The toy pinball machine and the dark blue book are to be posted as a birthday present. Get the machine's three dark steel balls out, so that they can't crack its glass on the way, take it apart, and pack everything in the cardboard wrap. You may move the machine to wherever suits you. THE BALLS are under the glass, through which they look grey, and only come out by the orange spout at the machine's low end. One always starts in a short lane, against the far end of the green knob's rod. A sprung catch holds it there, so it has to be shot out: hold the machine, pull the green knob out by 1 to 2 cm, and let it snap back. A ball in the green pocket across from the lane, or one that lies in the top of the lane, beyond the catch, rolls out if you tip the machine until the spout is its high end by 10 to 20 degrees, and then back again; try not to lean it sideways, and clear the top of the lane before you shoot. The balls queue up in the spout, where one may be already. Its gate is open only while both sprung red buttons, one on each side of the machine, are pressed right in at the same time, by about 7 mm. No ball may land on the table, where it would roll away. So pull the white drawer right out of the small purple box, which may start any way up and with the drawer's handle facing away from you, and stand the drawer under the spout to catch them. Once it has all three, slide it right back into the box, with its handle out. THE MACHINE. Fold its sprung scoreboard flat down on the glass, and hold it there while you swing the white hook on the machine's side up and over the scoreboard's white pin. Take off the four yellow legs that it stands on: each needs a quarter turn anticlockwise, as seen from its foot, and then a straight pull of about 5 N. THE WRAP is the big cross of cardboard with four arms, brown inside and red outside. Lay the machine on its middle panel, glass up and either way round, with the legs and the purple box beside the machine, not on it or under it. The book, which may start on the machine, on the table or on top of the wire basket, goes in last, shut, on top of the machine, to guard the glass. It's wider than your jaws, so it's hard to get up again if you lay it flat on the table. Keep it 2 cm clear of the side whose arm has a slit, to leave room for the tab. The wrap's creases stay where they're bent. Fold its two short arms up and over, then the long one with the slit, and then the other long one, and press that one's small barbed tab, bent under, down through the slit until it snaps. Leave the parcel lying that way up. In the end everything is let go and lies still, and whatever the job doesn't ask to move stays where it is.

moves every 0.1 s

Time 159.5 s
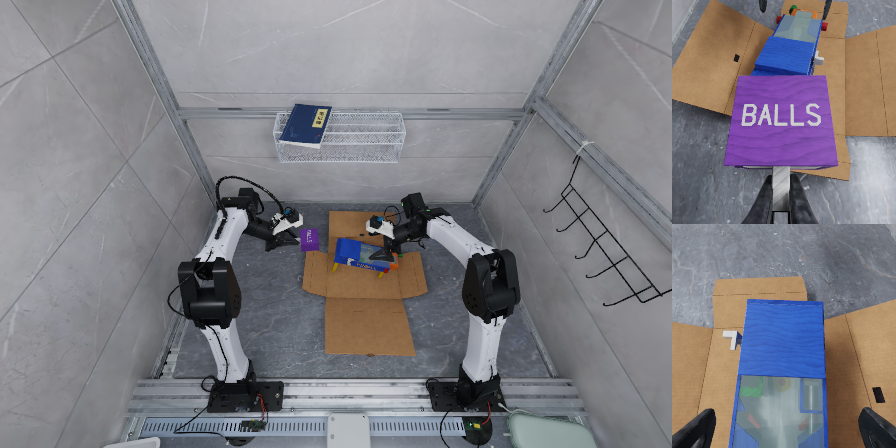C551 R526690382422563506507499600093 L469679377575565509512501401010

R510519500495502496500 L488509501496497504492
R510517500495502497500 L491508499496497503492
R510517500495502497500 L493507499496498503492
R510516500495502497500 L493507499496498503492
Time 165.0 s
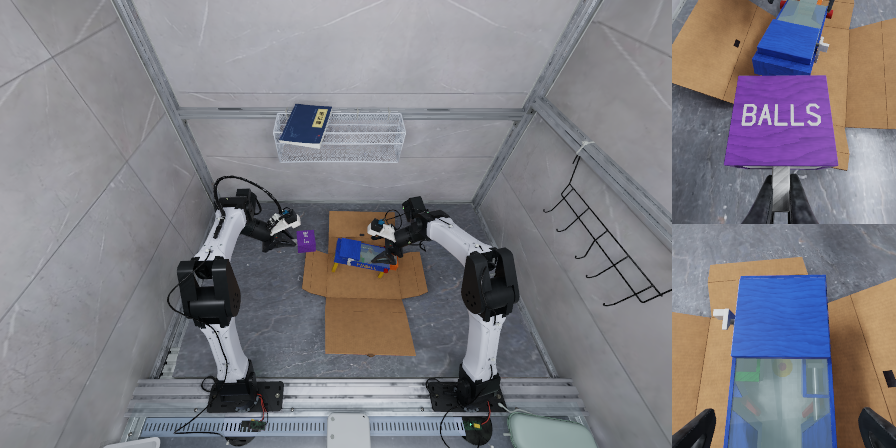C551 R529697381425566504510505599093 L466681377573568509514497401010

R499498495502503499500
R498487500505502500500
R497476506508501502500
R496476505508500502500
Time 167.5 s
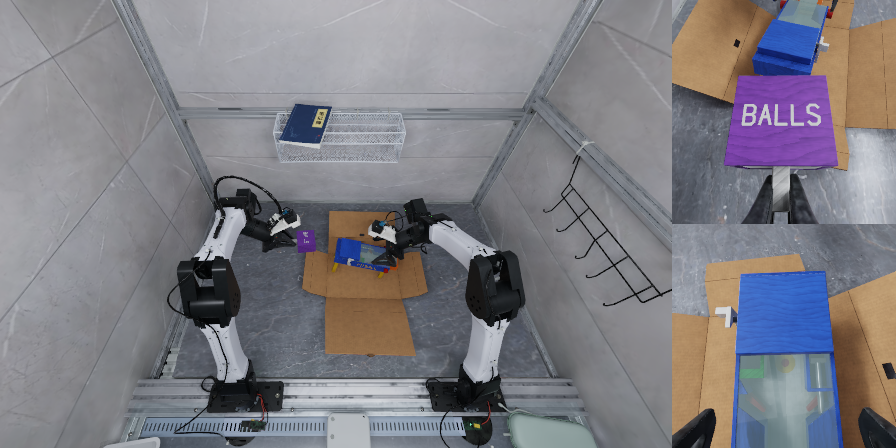C551 R530695380425566508513502599093 L466681377573568509514497401010

hold
hold
hold
hold
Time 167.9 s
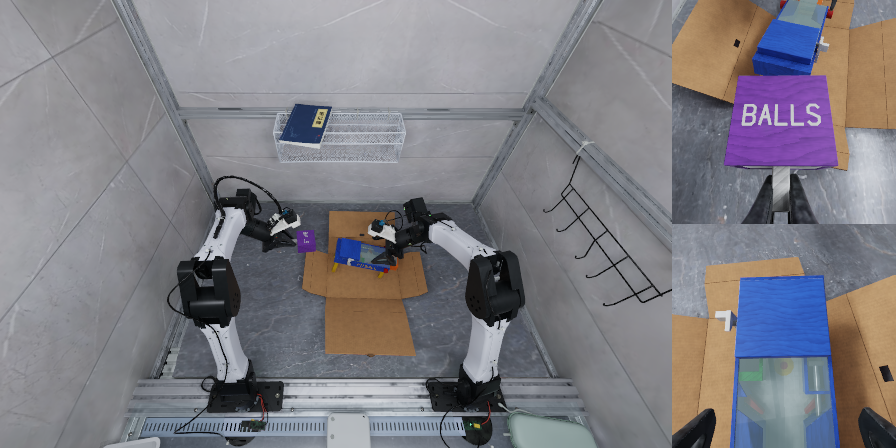C551 R529694381425566509513501599093 L466681377573568509514497401010

R501502500
R500502500
R495510499
R490517499500500499500
R487522499
R487526500
R490526502
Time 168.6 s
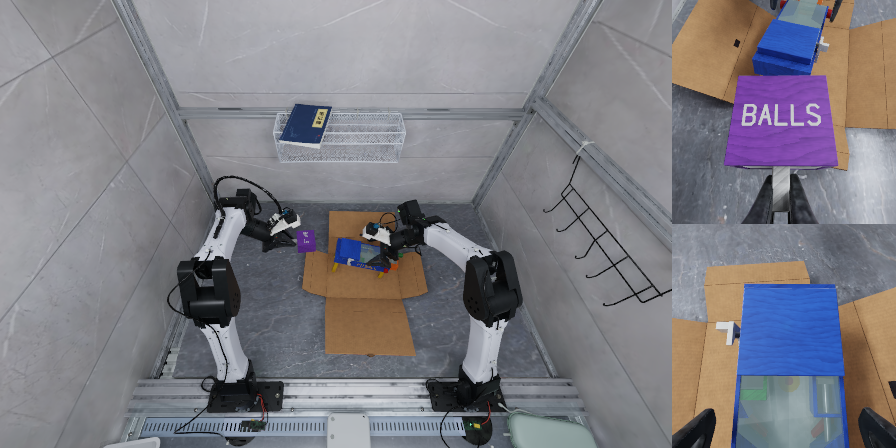C551 R525696380425566509510499599093 L466681377573568509514497401010

R495523503
R497523502
R497521502
R495522501
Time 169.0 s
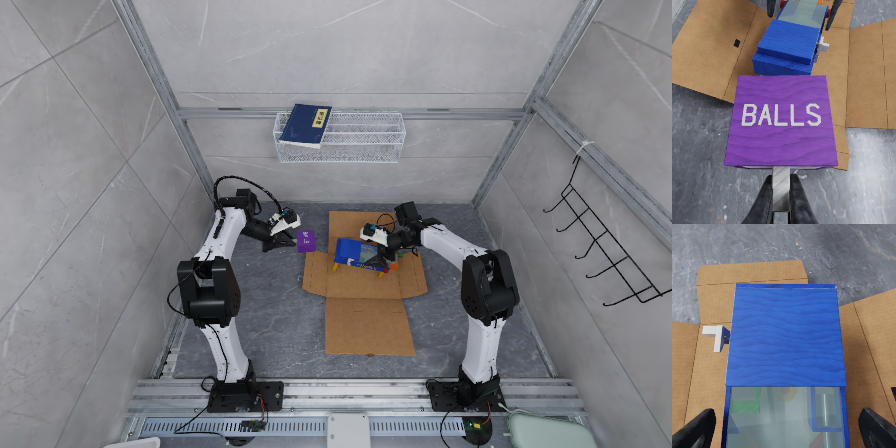C551 R523698381425566510511498599093 L466681377573568509514497401010

R494523500497501499500
R495524500497501499500
R496523500497501499500
R498520500497501499500
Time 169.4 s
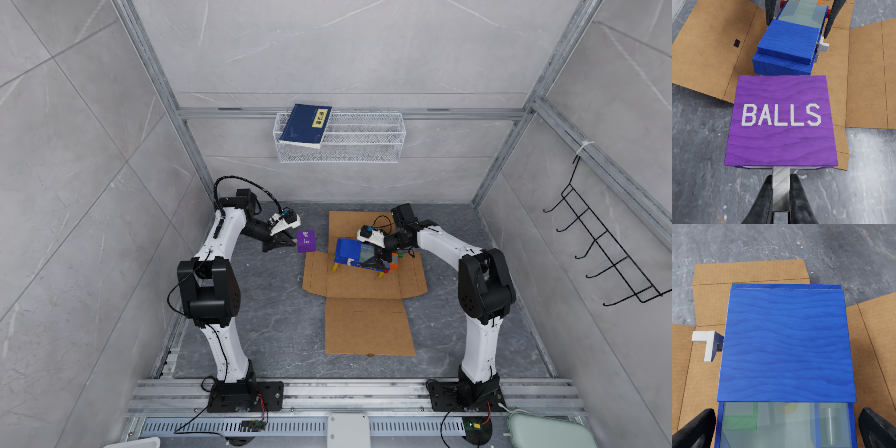C551 R521700381425565509511498599093 L466681377573568509514497401010

R500518499497501499500
R501517499497502499500
R501516499497502499500
R502516499497501499500
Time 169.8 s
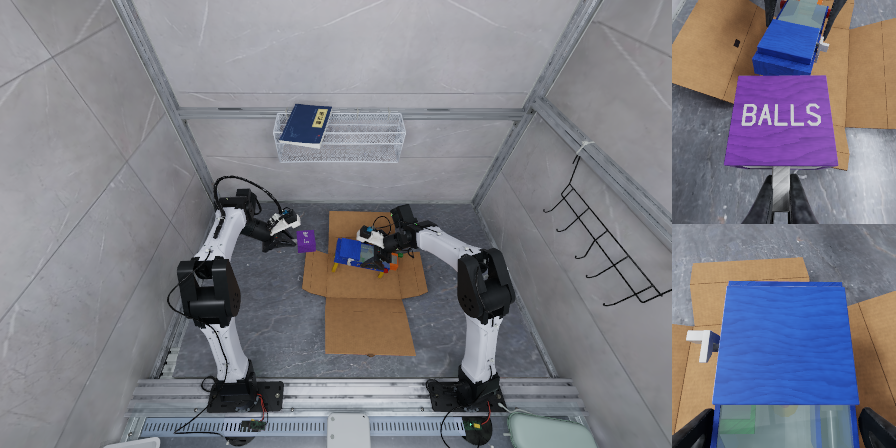C551 R521701381425565510511498599093 L466681377573568509514497401010

R501515499497501499500
R501515499497501499500
R501515499497501499500
R501515499497501499500
R501515499497501499500
R501513498497501499500
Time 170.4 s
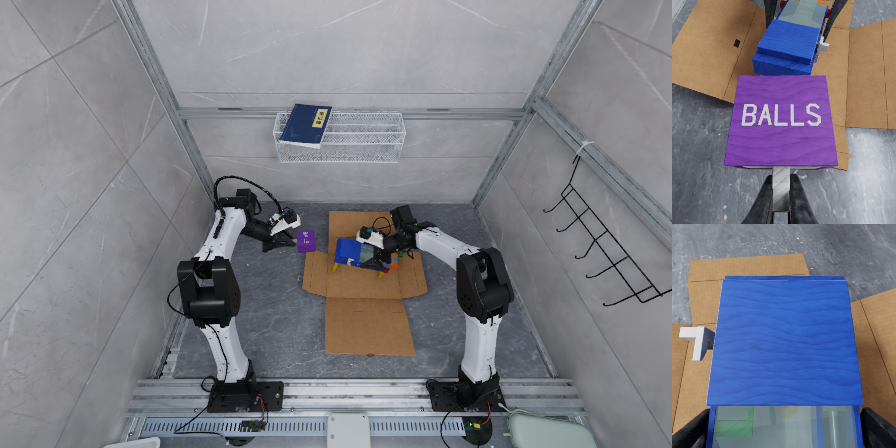C551 R521703381425566509511499599093 L466681377573568509514497401010

R501509498
R501503500
hold
hold
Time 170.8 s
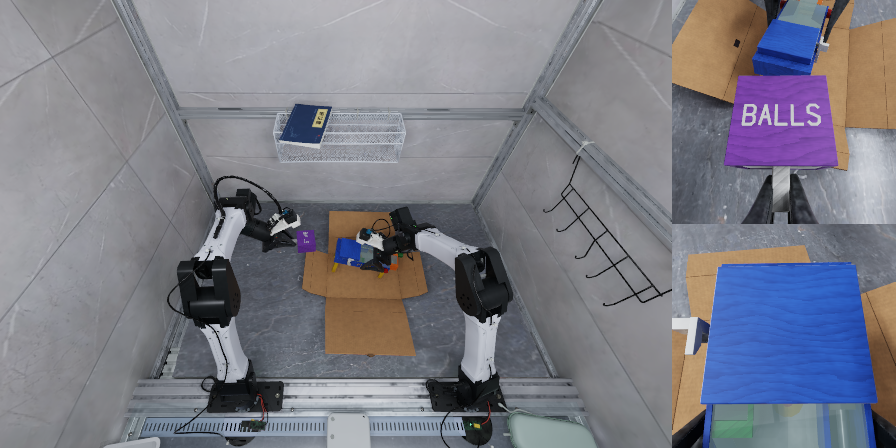C551 R521705381426566509512500599093 L466681377573568509514497401010

R500500500500500500476
R500500500500500500476
R500500500500500500487
R500500500500500500487
R500500500500500500487
R500485500
R500470500
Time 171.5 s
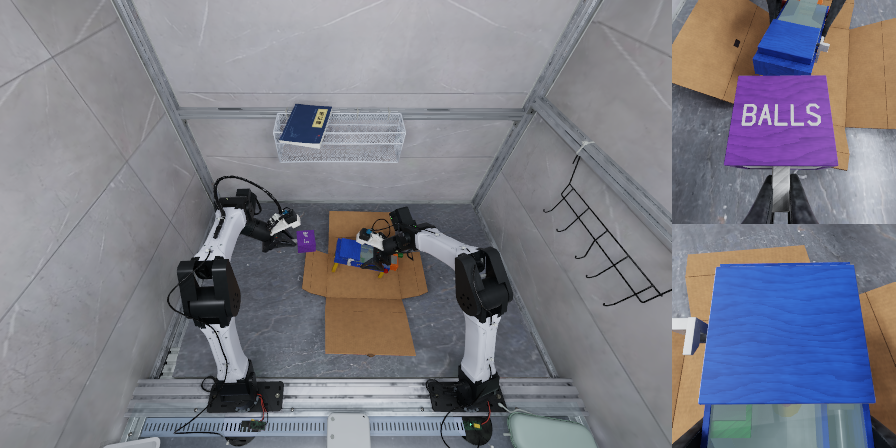C551 R521705381426566509512500599084 L466681377573568509514497401010

R500464500
R500451499499501502490
R498440498499501505490
R497432498499501506490
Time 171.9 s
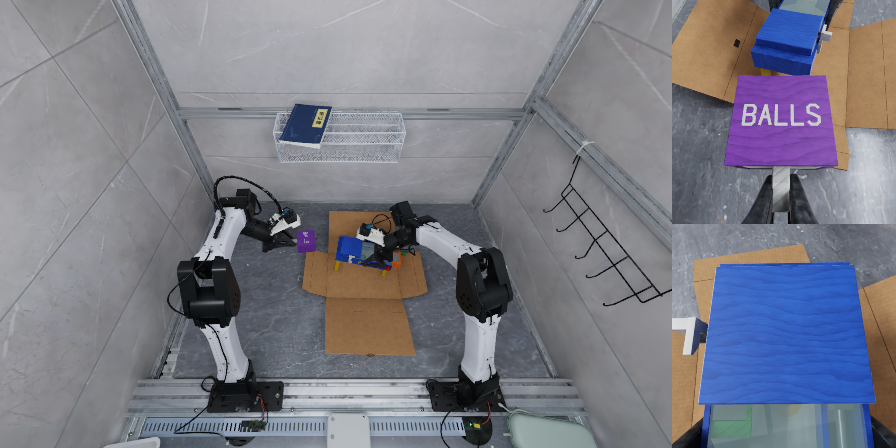C551 R522699381429570506514506599084 L466681377573568509514497401010

R499436494495504509490
R502445488490508512490
R505454481485510514490
R504455478483511517490
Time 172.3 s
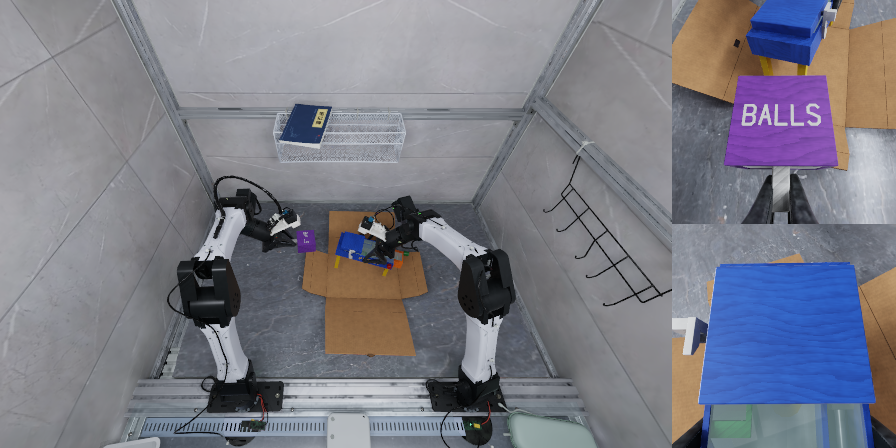C551 R523695379428570504523519595084 L466681377573568509514497401010

R504453479483512518490
R502451480484512519490
R500449481485512520490
R499449483486511521490
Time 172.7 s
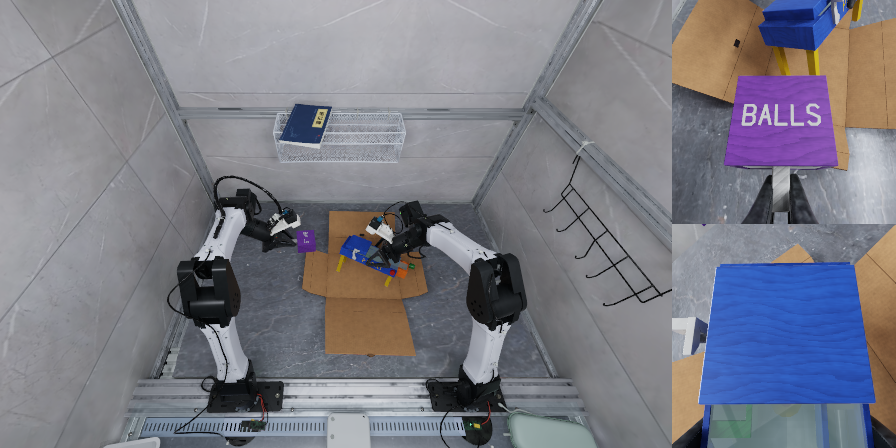C551 R526693373425566501535539585084 L466681377573568509514497401010

R499449485486511521490
R500450486487512521490
R500451485487512521490
R500451485487511521490
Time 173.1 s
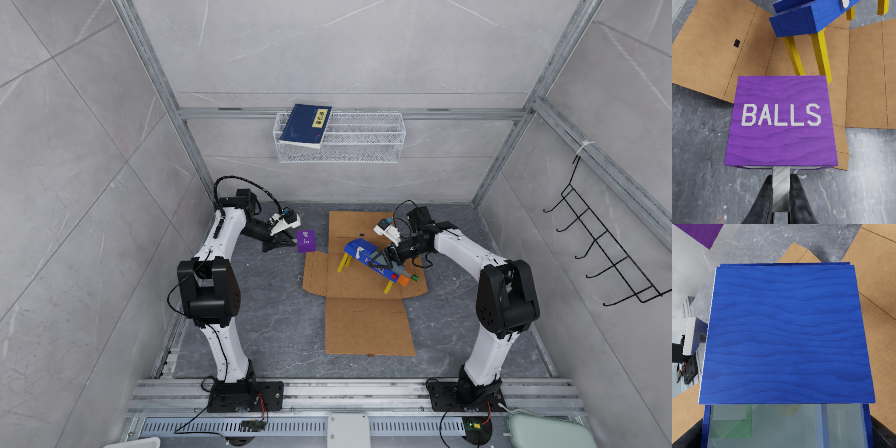C551 R529691368420560501545558568084 L466681377573568509514497401010

R500450486487511522490
R500450487487511522490
R500452487488510521490 L513505504500502500492
R499452488490509520490 L527511508500503500492
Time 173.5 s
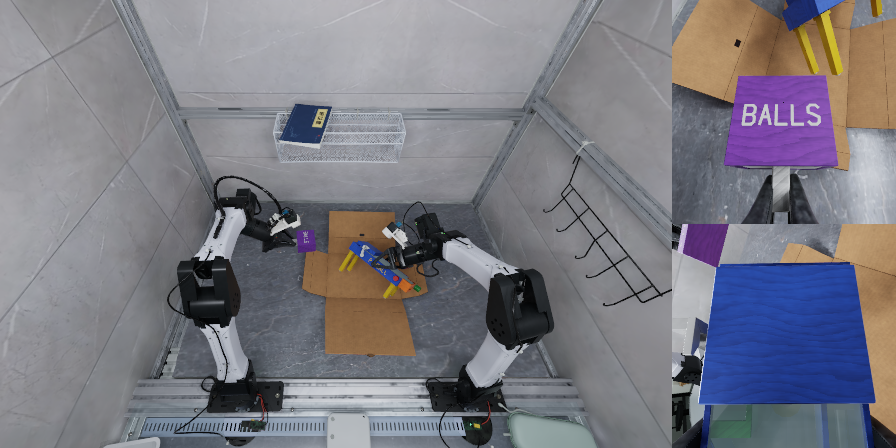C551 R531689363415553503549576543084 L467682377573568509514498401010

R498453491494506519490 L529512509
R499454491495506519490 L537515510500504500492
R500454491494507519490 L537516512500503501492
R500456491496505517490 L531514512
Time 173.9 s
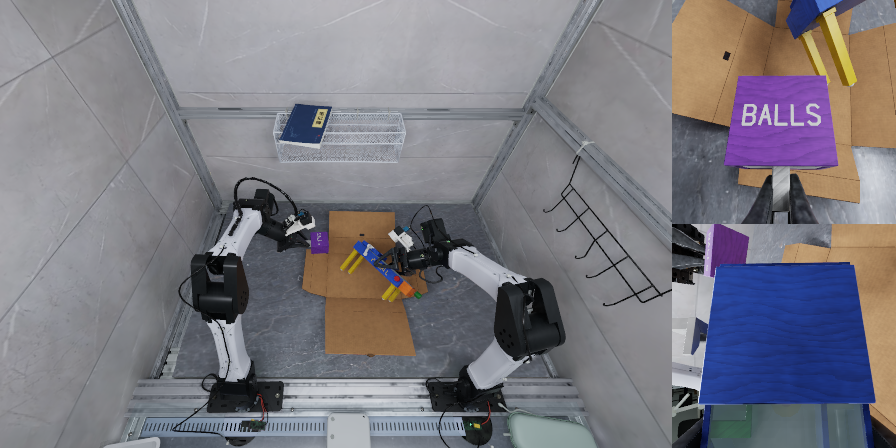C551 R533687360412547507548585524084 L478686379573568504509496400010

R500455491496505517490 L533514514501502501492
R500455491496505518490 L535512515502502501492
R500457491497504517490 L531509515502502500492
R500457490497505517490 L534508517503502500492
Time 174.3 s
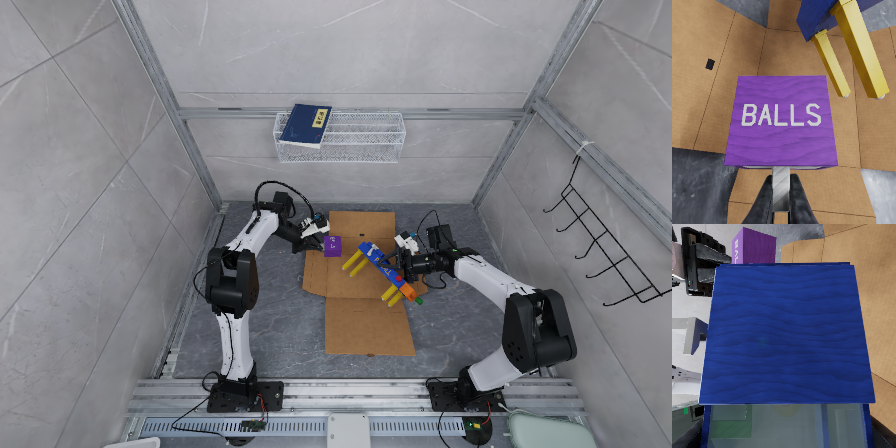C551 R534686358411544510544589508084 L487692381573568500506494400010

R501456491497505517490 L536506519504502500492
R501457491499504516490 L532503519505502500492
R501456491498504516490 L536505518505503500492
R501457491497505516490 L538507518504503500492
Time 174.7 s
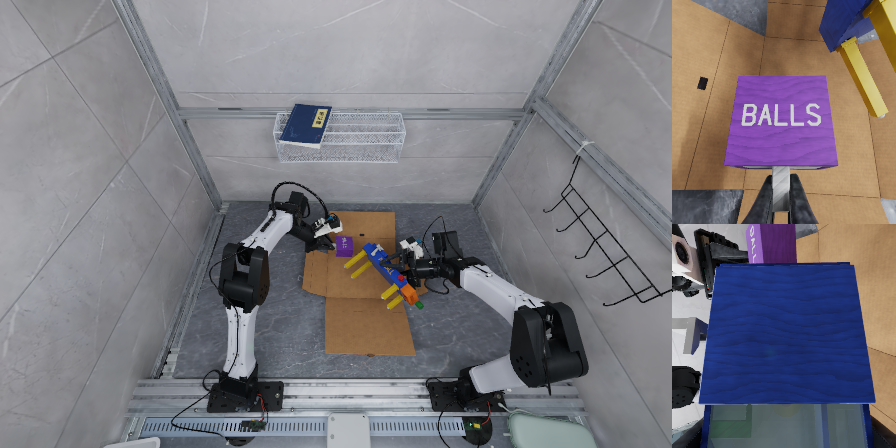C551 R535684355409539515538592489084 L498697384573568497502494400010

R501459491499504515490 L533505517504502500492
R502459491498504515490 L536507515504502500492
R502459491498505515490 L538507513504501500492
R502460492500503514490 L535504513505501500492
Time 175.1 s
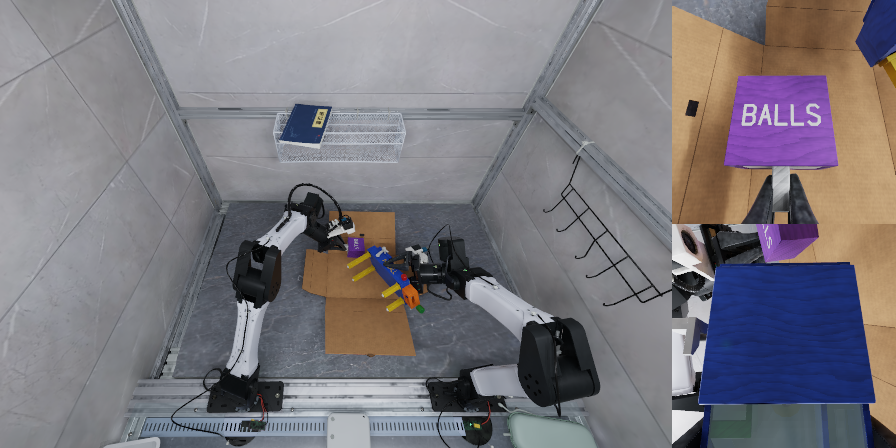C551 R537683351408535519529591471084 L509702386572569494498493400010

R502460491499504514490 L538505511505501500492
R503460492499505514490 L540506510505500500492
R502462492500504513490 L536504510505499499492
R503462492500504513490 L538505508505499499492
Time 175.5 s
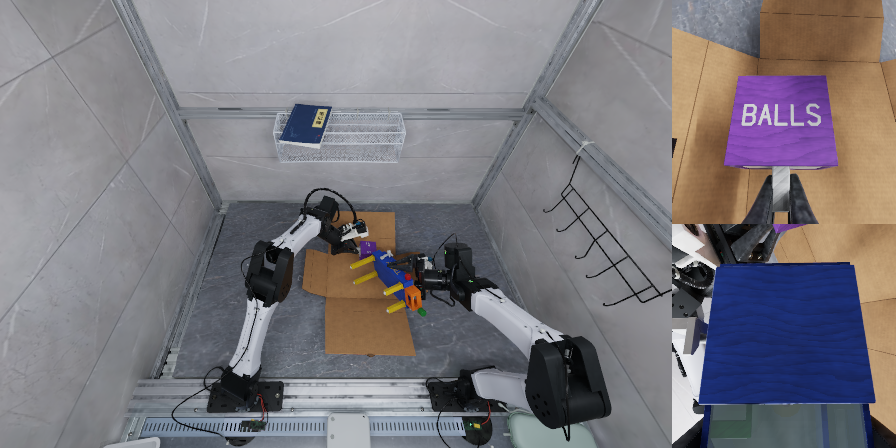C551 R538681348408532523519587455084 L520707386572569492496493400010

R503462493501505512490 L537504508505499499492
R503463493501505511490 L536502509505498499492
R502465496505503509490 L527498509506498498492
R501467501509501507490 L523497508506498498492
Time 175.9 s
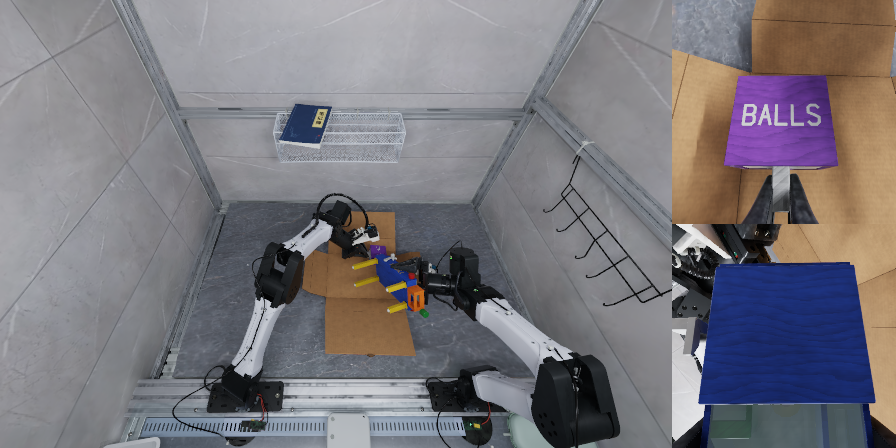C551 R539679345408529526510582444084 L528711385571570492496493400010

R500470504512499505490 L521496509506498498492
R500471504514499505490 L521498508505498499492
R500471504515498504490 L520500507505499499492
R500472504515498504490 L520498506505500499492
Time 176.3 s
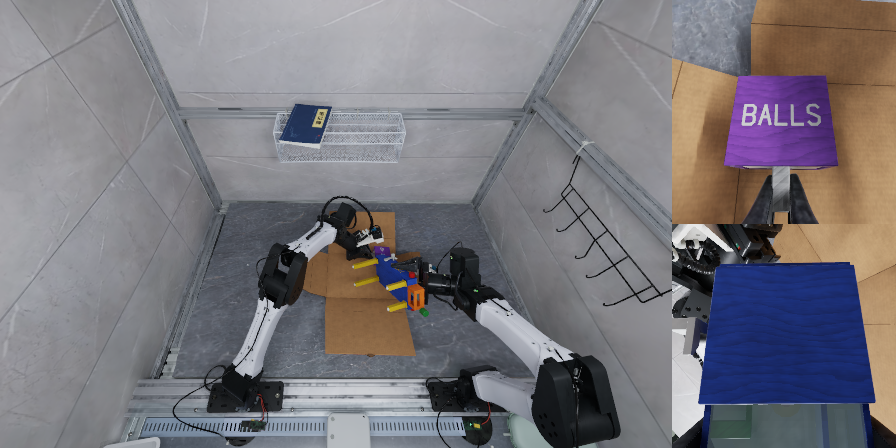C551 R539679345408529526509581443084 L532713384571570492497492400010

R500472503516498504490 L518494508506499498492
R500472504516498504490 L517492509506499498492
R500472504516498504490 L517492509506499498492
R500471503516498504490 L517493508506499498492
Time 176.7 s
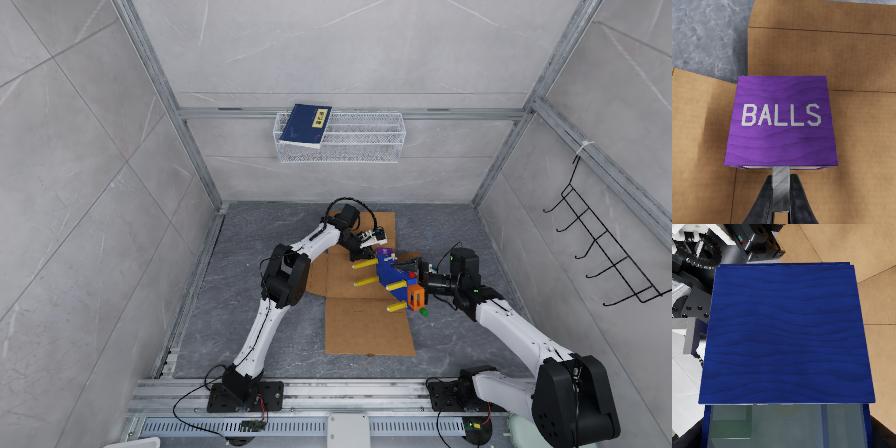C551 R539679345408528526509581443084 L535714384571570493497492400010

R500472503515498503490 L515493508506499498492
R501472503515498503490 L512492508506500498492
R500472503515498503490 L510491509506500498492
R500472503515498503490 L508491509506500498492
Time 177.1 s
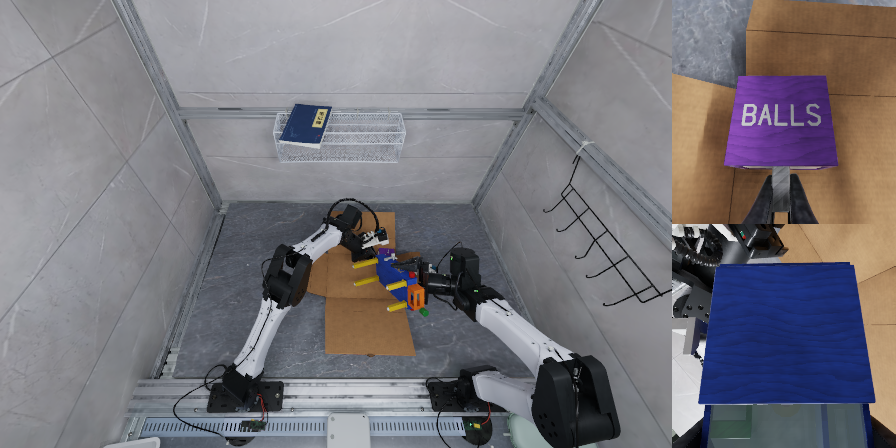C551 R539679345408528526509582443084 L536714384571570493497492400010

R500472503515498503490 L508491509506499498492
R500472503515498503490 L508491509506500498492
R500472503515498503490 L508491509506500498492
R500473503515498503490 L508491508506500498492
R500476503513498503490 L508491508506500498492
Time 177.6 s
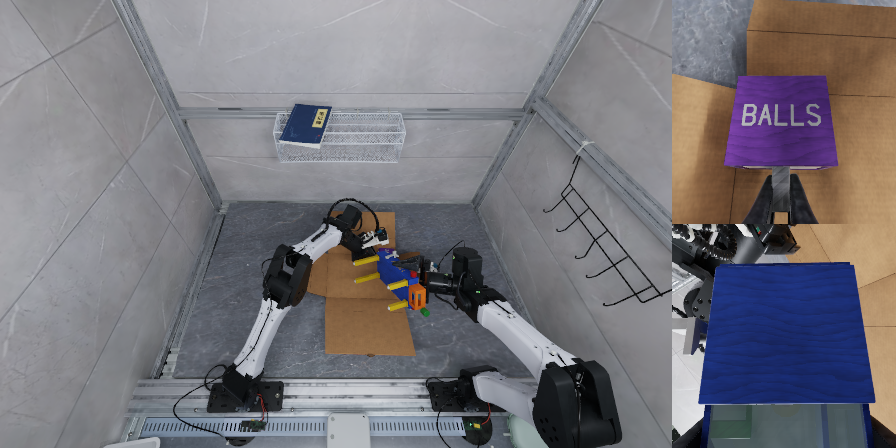C551 R540676346408526528508585447084 L536714384571570493497492400010

R499481502510497503490 L508491508506500498492
R498486501507497502490 L508491508506500498492
R498487501507497502490 L508491508506500498492
R498488501506498502490 L507491507505500498492
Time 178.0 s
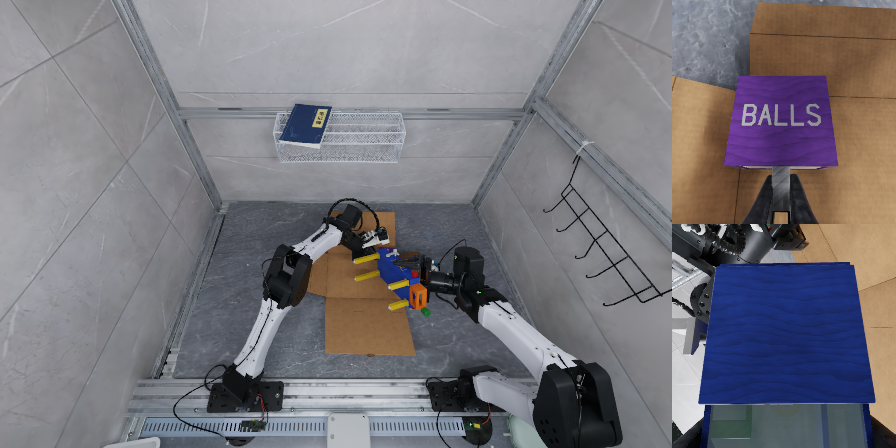C551 R540675346407525529507586449084 L536714385571570494498494400010

R498488501506498502490 L506492506504500499492
R498488501506498501490 L504496503
R498489501505498501490 L502499502
R498489501505498501490
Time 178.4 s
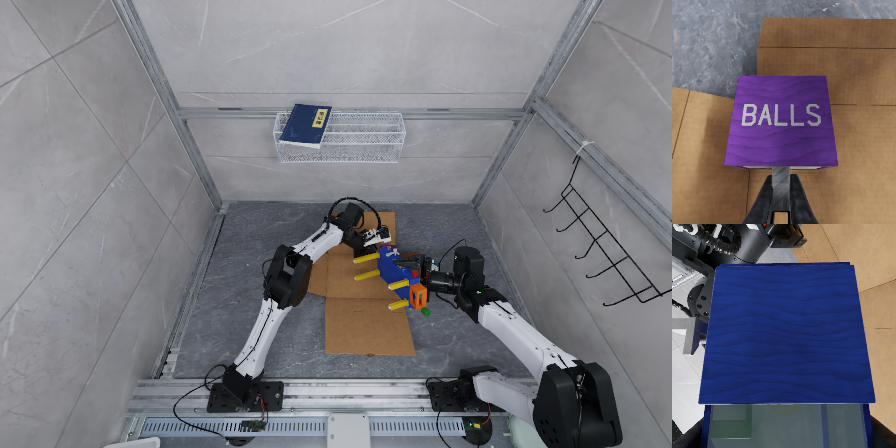C551 R540674346407524529507587450084 L538712386572569496497497400010

R498489501505498501490
R498489501505498501490
R498489501505498501490
R498489501505498501490
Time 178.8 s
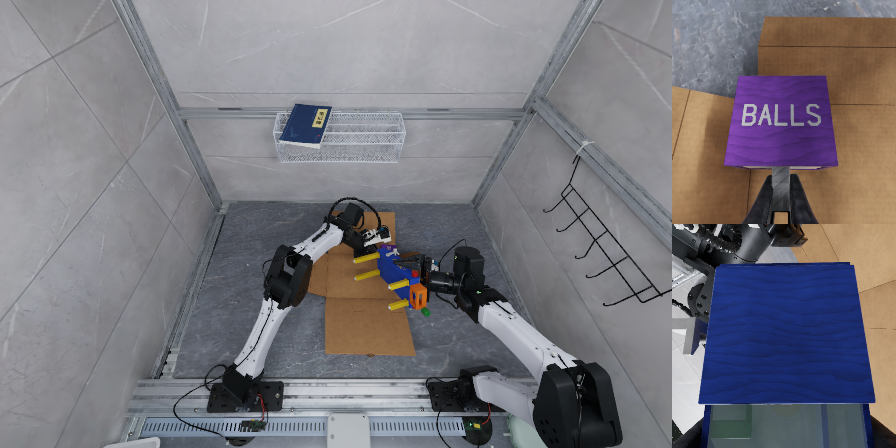C551 R540674346407524529507587451084 L538712386572569496497498400010

R498489501505498501490
R498490500504498501490
R499493500503498501490
R499497499
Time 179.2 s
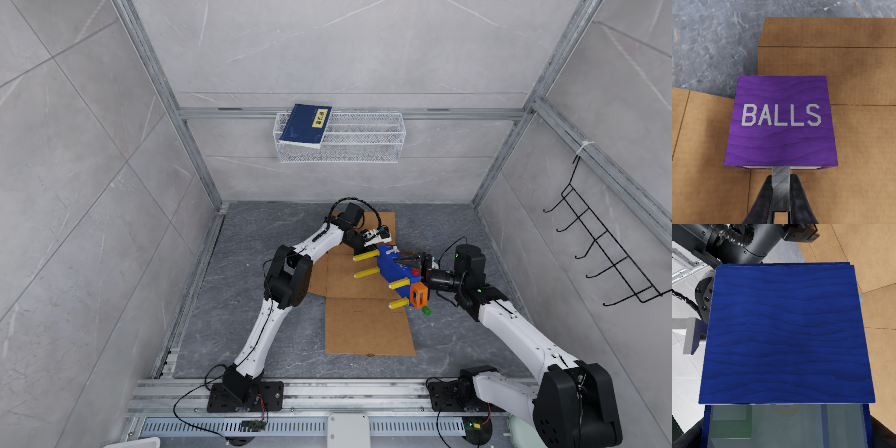C551 R539672346407523528507588453084 L538712386572569497497498400010

hold
hold
hold
L500508500500500497492
L501516500500501494492
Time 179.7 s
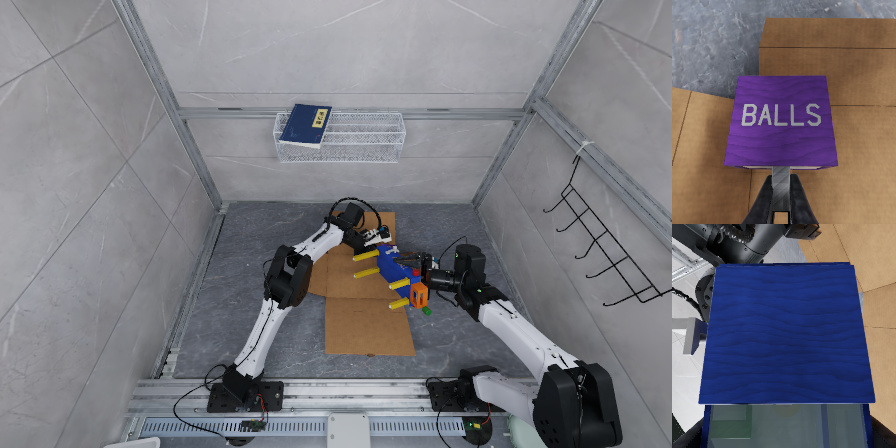C551 R539672346407522528507588454084 L538712386572569497498498400010

L501521499500501493492
L500521497500502493492
L502516498500502493492
L503513499500502494492
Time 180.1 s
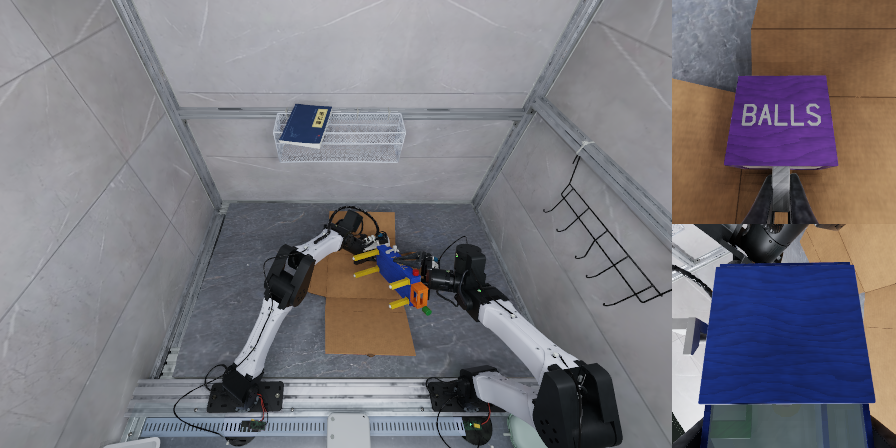C551 R539671346407522528507589455084 L539719386574567497497499400010

L502508499500502495492
L500506497499502496492
L499504496498502496492
L498504495498502497492
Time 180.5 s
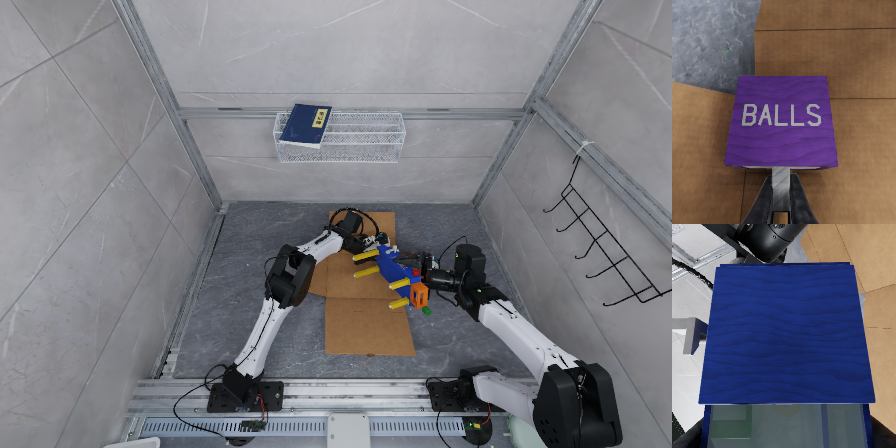C551 R539671346407522528507589455084 L540720387576565498497501400010

L498504495498502497518
L497505495497501497518
L497505495497501498514
L496506494497501499500
